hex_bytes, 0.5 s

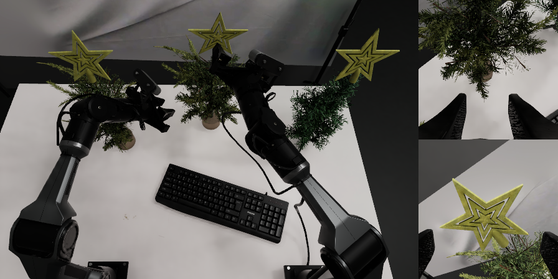R 64 508 476, -22 11 97, 80 59 12, 99. L -118 662 436, 56 67 49, 66 1 -76, 39. Camera 978, 1 89 45, 100 -1 0

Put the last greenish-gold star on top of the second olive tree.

8008008008008008000008088017F880180A7F99A1
